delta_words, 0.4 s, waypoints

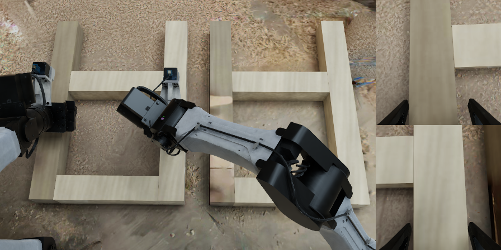R -59 820 334, 1 86 51, 100 1 -3, 77. L -333 809 350, 1 84 54, 100 2 -5, 78. Camera 859, -3 93 36, 100 3 0

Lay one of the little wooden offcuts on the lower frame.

R right 4 up 44 near 5 tipnear 2 ccw 1 tipright 1 open 1 L left 2 up 2 near 15 tipnear 4 ccw 1 tipright 1 open 1
